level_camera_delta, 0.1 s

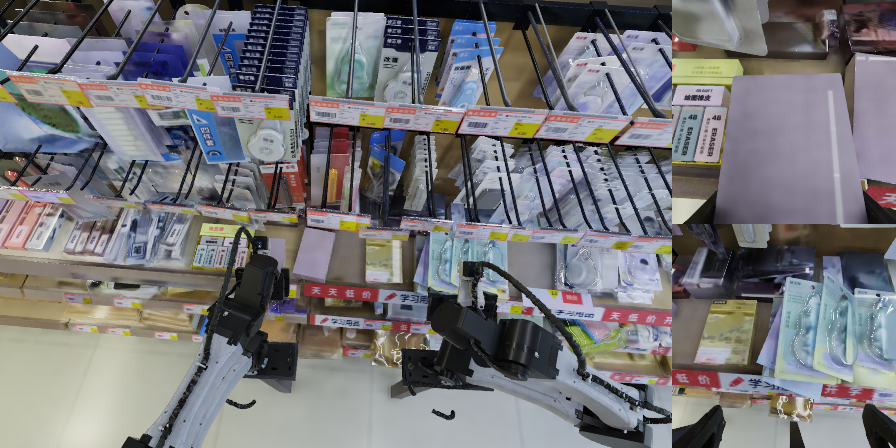R 261 760 248, -2 64 77, 100 3 0, 93. L -155 846 328, 0 71 70, 100 1 -2, 78. Camera 924, 1 88 48, 100 -1 0

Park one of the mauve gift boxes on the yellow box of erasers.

R472507510502508506500 L501497504504509498494
